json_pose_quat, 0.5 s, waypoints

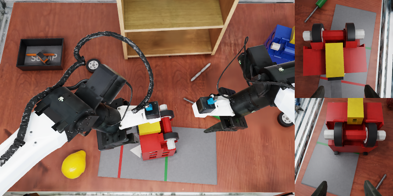R 233 -132 175, -15 64 -75, 98 19 -3, 50. L 205 54 190, 2 -51 -86, -99 -12 5, 54. Camera 22 22 855, 37 0 -93, 0 -100 0
{"right": {"position": [0.233, -0.132, 0.175], "rotation": [0.279, -0.601, -0.718, -0.212], "gripper": 0.050}, "left": {"position": [0.205, 0.054, 0.190], "rotation": [0.193, 0.727, -0.633, 0.181], "gripper": 0.054}}

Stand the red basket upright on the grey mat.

{"right": {"position": [0.231, -0.138, 0.181], "rotation": [0.293, -0.592, -0.709, -0.248], "gripper": 0.051}, "left": {"position": [0.219, 0.043, 0.180], "rotation": [0.167, 0.740, -0.624, 0.188], "gripper": 0.053}}
